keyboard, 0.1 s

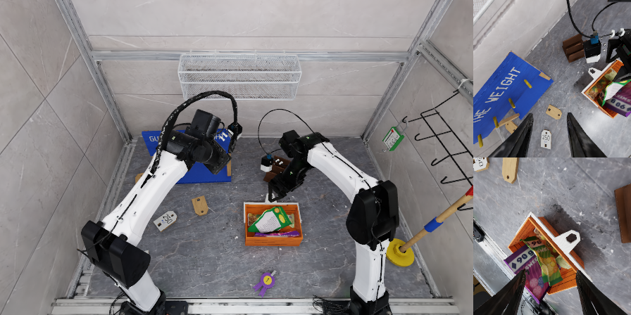R 148 750 461, -35 93 -14, 67 35 65, 69. L -47 599 503, 28 79 54, 68 23 -69, 46. Camera 891, 1 77 64, 100 -1 0

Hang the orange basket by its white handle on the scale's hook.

R> a1 f1 w3 e3 l2 L> x1
